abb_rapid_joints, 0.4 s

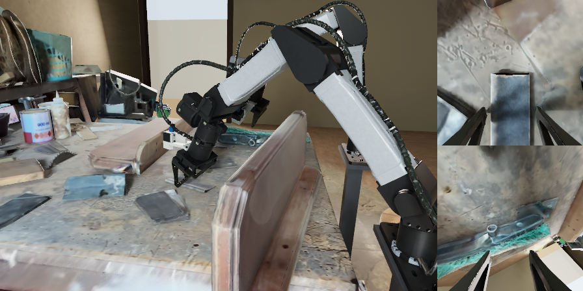R joints 9 99 73 -51 21 -67, 362 -287 111, 25 -33 -91, 91 -23 34, 53. L joints -29 132 97 -27 -3 -7, 477 24 12, 42 -17 -89, -37 -93 0, 69. Camera 220 812 354, 20 -94 -29, -98 -21 0
T_ROB_R: MoveAbsJ [8.8,98.9,72.9,-51.5,21.4,-67.1], vmax, fine, tool0;
T_ROB_R: g_MoveTo 53.4;
T_ROB_L: MoveAbsJ [-29.2,132.4,96.5,-27.3,-3.5,-6.7], vmax, fine, tool0;
T_ROB_L: g_MoveTo 69.1;

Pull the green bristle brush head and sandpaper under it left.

T_ROB_R: g_MoveTo 53.6;
T_ROB_L: MoveAbsJ [-28.5,131.1,111.9,-45.4,-3.0,-6.2], vmax, fine, tool0;
T_ROB_L: g_MoveTo 70.3;
